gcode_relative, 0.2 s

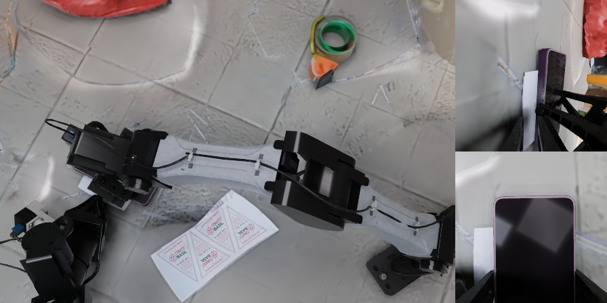R 416 74 18, 36 20 -91, 50 -87 1, 77. L 377 138 23, 63 -51 -58, 34 -49 80, 16. Camera 114 24 950, 23 -14 -96, -53 -85 0

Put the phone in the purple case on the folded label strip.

T1 G91 G1 X-0.1 Y2.5 Z0.9 A0.2 B0.1 C0.1 S90.0
T2 G91 G1 X-2.0 Y2.2 Z2.3 A0.2 B0.0 C0.0 S15.6
